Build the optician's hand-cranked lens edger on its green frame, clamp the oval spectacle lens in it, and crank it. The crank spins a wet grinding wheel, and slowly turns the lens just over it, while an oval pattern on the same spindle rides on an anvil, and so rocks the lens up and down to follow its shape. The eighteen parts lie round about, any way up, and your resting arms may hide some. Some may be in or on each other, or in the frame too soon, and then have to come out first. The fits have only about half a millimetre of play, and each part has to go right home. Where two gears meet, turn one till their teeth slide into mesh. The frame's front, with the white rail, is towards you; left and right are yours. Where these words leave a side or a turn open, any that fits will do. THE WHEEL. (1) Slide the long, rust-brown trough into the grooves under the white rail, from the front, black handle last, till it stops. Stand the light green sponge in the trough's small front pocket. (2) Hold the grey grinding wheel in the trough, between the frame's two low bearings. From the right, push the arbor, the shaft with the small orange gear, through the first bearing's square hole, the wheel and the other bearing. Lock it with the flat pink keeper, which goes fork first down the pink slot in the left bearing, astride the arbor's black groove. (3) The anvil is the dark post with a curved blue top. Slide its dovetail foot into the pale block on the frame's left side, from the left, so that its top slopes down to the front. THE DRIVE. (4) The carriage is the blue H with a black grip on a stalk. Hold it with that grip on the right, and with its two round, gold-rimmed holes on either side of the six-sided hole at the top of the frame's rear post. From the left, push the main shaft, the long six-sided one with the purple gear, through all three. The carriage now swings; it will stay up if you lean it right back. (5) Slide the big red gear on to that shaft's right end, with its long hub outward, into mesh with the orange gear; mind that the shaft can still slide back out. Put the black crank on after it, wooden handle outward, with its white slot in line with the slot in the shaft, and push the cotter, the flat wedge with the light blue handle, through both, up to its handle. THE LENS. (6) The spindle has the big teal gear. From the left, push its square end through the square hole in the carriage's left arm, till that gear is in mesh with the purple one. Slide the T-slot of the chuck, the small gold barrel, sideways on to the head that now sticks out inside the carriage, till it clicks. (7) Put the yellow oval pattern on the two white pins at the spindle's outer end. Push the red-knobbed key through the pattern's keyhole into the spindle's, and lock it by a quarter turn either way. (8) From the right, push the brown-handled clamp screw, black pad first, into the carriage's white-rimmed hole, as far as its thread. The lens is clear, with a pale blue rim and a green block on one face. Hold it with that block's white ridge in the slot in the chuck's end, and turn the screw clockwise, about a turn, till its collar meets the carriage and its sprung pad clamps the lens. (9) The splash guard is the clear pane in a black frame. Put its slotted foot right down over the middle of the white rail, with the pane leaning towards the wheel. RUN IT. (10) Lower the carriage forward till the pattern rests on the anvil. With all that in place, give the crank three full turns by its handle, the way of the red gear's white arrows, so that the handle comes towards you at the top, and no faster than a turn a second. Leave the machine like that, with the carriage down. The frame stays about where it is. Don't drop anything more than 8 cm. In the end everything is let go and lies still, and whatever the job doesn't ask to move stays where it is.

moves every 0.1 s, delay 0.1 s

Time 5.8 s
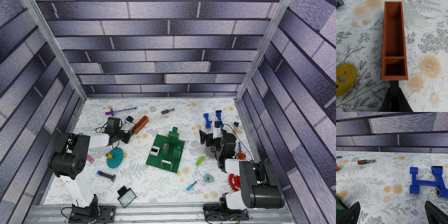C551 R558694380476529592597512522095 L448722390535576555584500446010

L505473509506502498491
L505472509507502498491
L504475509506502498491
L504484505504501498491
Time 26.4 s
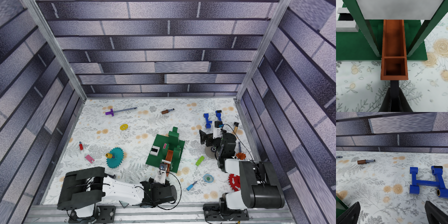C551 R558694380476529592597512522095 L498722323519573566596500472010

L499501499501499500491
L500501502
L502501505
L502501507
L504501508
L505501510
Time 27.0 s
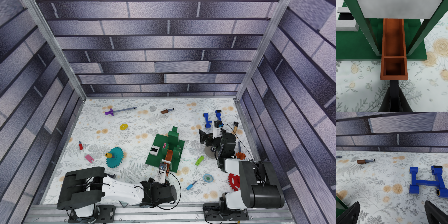C551 R558694380476529592597512522095 L498722323519573566596500472010

L506501512
L506500514
L507500515
L507500517
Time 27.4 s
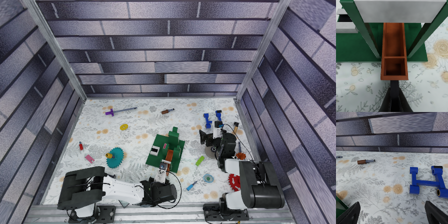C551 R558694380476529592597512522095 L498722323520573566596500471010

L508500519
L509500521
L509500521
L509500519
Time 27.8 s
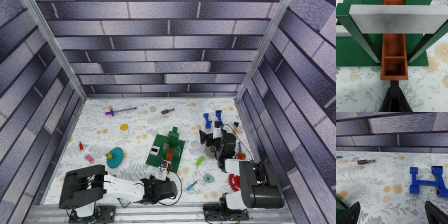C551 R558694380476529592597512522095 L499722327520573565596500471010

L508500518
L508500517
L507500516
L508500516
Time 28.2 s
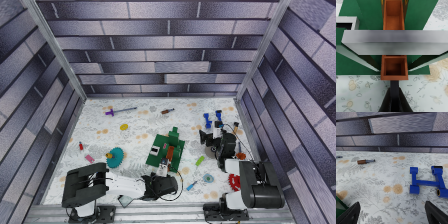C551 R558694380476529592597512522095 L500722330520573565596500471010

L507500517
L508500517
L507499517503499499491
L507499517503499499491
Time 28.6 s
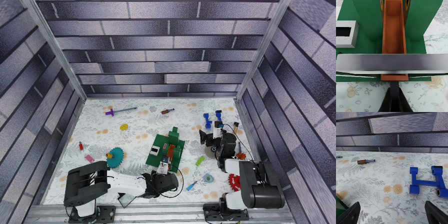C551 R558694380476529592597512522095 L501722332520573565596500471010

L506497517504498498491
L506496517504497498491
L506496516504497499491
L506496515504497498491
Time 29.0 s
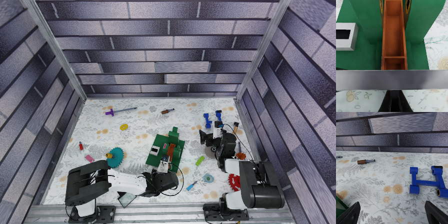C551 R558694380476529592597512522095 L501722333520573565596499472010

L505496514504498499491
L504496512504498499491
L504496512504498498491
L504496512504498498491
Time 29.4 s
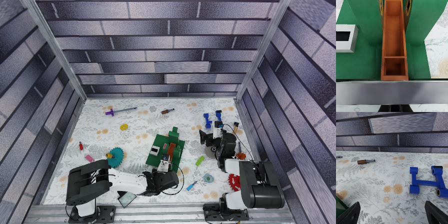C551 R558694380476529592597512522095 L501722334520573565596500471010

L504496511504498498491
L504496510504498498491
L504496509503498498491
L503496507503498498491
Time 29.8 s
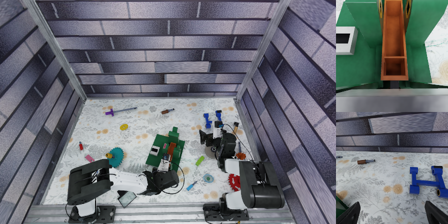C551 R558694380476529592597512522095 L501722335519573566596500471010

L503496507503498498491
L502496504502498498491
L502496504502498498491
L502496504502498498491
L500498502501499499491
L498501500500500500491
L498501500500499500517
L498500500500499500517
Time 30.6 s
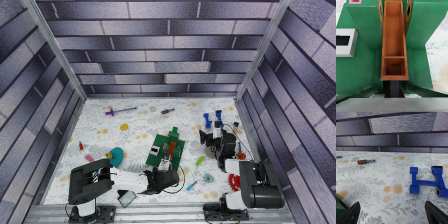C551 R558694380476529592597512522095 L502722336519572567596500472011

L498501500500500500514
L499504494497502501500
L498506493497502502500
L497507492496502503500
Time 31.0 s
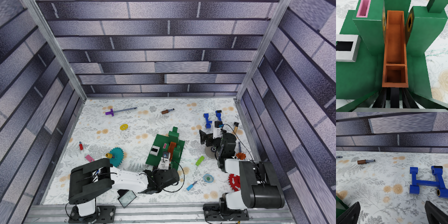C551 R558694380476529592597512522095 L502720338520569569597499474025

L496507492496502503500
L497506492496502503500
L496507492496502503500
L497506493497502503500
L490499485497501504500
L484492477497500506500
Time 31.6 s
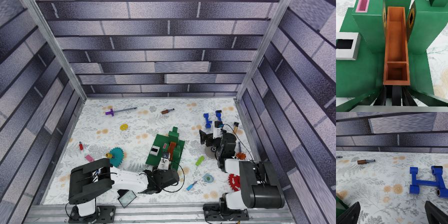C551 R558694380476529592597512522095 L501722337518571568596501473025

L484477474497501506521
L488463475499502505521
L499447485499504503511
L511435493500506501500
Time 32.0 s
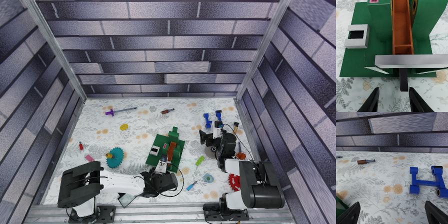C551 R558694380476529592597512522095 L496715330513575565595508471046

L526426501501508497500
L535425502501511495500
L552450504501517493500
L566474505501522491500
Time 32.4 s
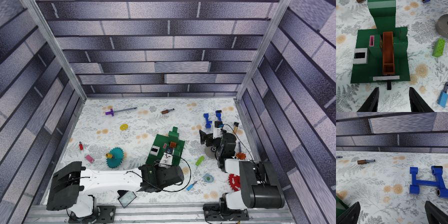C551 R558694380476529592597512522095 L508691332523572566593503465046

L566511506501523494500
L565535507501521495500
L560541505500520495500
L557537504500519493500
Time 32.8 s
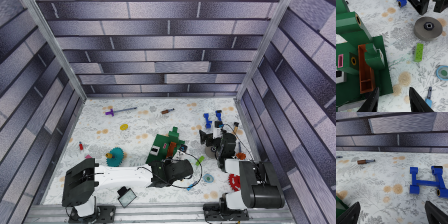C551 R558694380476529592597512522095 L522702335532573560586505449046

L553529504500517493500
L550523504501515492500
L547514504501513492500
L544508504501512491500
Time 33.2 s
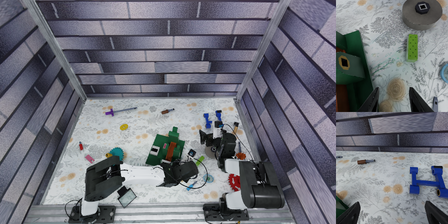C551 R558694380476529592597512522095 L531716336537575555579506439046

L537503503501509492500
L531502503501507492500
L524498501500506493500
L520495500500505493500
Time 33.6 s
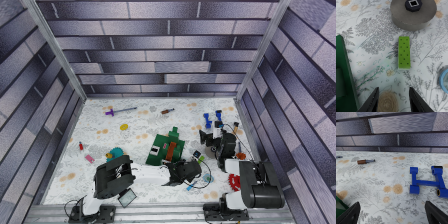C551 R558694380476529592597512522095 L537721337540575553576506435046

L518491500500504493500
L518490500501503492500
L518491499501503493500
L517492499500503493500
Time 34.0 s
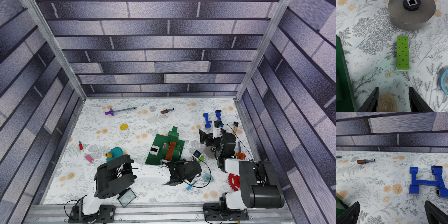C551 R558694380476529592597512522095 L538720338541575553576505435046

L515493499500503494500
L510495498500502495500
L505498498
L502500499
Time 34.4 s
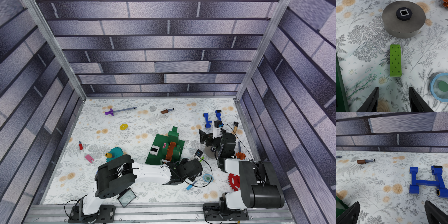C551 R558694380476529592597512522095 L541718338546572552574501433046

hold
L498502499
L498503499
L498502499
L498502500
L498502500
L498502500
L498502499
L498502500
L498502500
L498502500
L498502499
L498502500
L498502500
L498502500
L502507503
L506511506500501501500
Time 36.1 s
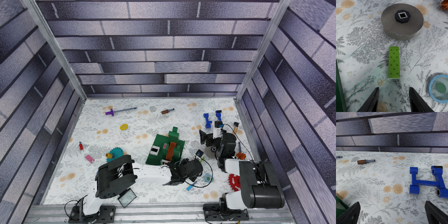C551 R558694380476529592597512522095 L542718338546572552574500433046

L510514508
L514508510
L515497511501501497500
L516491511502501495500
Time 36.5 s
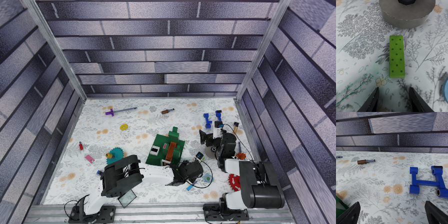C551 R558694380476529592597512522095 L541727339542575551574504433046

L516491510502501495500
L515494509501501495500
L513495508501500496500
L512496508501500496500
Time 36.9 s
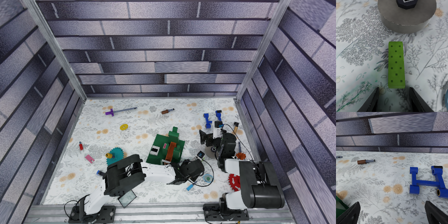C551 R558694380476529592597512522095 L544727340544574551574503433046

L511498508501500497500
L510499508
L508499507
L505499506
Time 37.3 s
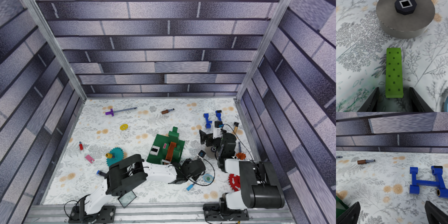C551 R558694380476529592597512522095 L546727342545573552574503433046

L504499505
L504499504
L504499504
L504499504
L503499503
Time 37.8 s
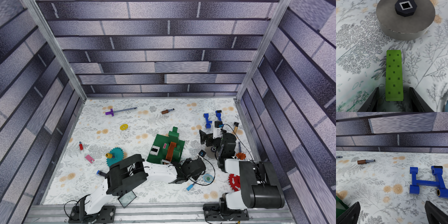C551 R558694380476529592597512522095 L546727342545572552574503433046

L502499502
hold
hold
L501499500499500499460
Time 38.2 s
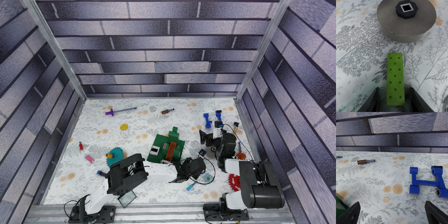C551 R558694380476529592597512522095 L546727343545572552574502433046

L501500499499500500460
L501500499500500500475
L501500498500500500482
L500500498500500500482
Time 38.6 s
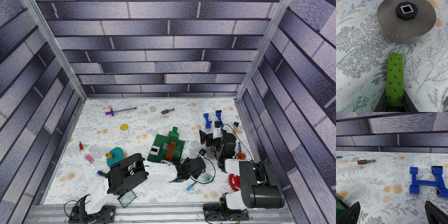C551 R558694380476529592597512522095 L547727343546572552574502433020

L500500498500500500482
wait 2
L497494499499500502490
L495487498499500503490
L495480499
L496473498
L498468499500500499490
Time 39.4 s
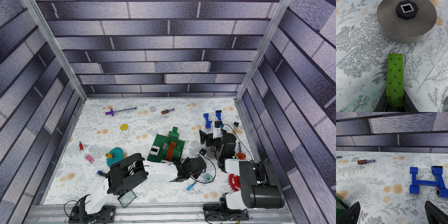C551 R558694380476529592597512522095 L546726343543574551574503433020

L501464500501500497490
L503465501502500495490
L506466502502500494490
L507466503502500493490
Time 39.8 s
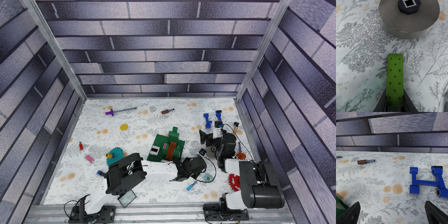C551 R558694380476529592597512522095 L544726342541576550574505432020

L507467503502500493490
L508466503503500493490
L508466502503500493490
L508469503503500493490
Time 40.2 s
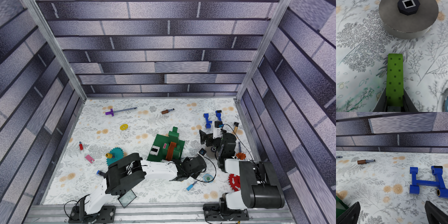C551 R558694380476529592597512522095 L545723342542576550574504432020

L506478503502499495490
L503491502
L500502501
L498506500
